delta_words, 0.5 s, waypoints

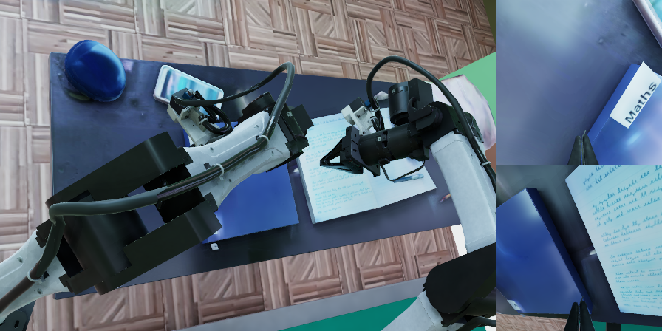R 537 631 257, -27 96 -1, 95 27 -16, 0. L 266 666 223, -10 98 14, 77 -1 63, 0. Camera 726, 47 83 29, 87 -50 0

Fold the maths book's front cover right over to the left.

R left 4 down 17 near 1 tipaway 3 ccw 18 tipleft 7 L left 50 up 18 away 40 tipaway 3 ccw 4 tipleft 3 open 90
